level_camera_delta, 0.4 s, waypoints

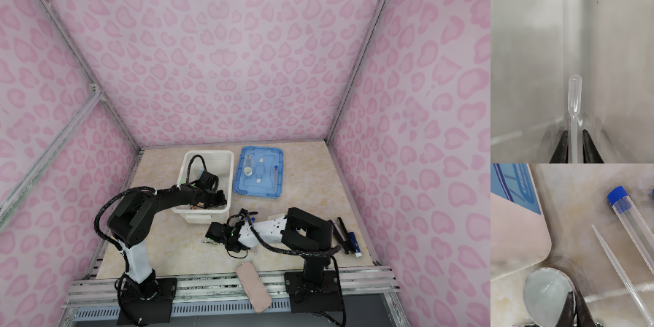R -90 867 326, -17 86 48, 88 35 -31, 5. L -129 871 475, 45 86 25, 89 -46 -1, 15. Camera 896, -2 77 63, 100 3 0

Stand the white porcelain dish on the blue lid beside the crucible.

R507457496500500500495 L500498499500500501499
